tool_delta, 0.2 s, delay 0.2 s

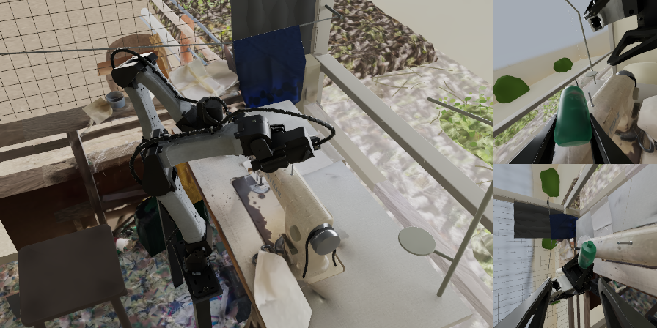R 76 748 936, 15 42 90, 14 89 -44, 65. L 59 823 1020, 93 -2 -38, -35 32 -88, 41. Camera 1100, 0 66 75, 100 0 0

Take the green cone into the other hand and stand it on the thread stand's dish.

R500500500500500500501 L520492499502507498495
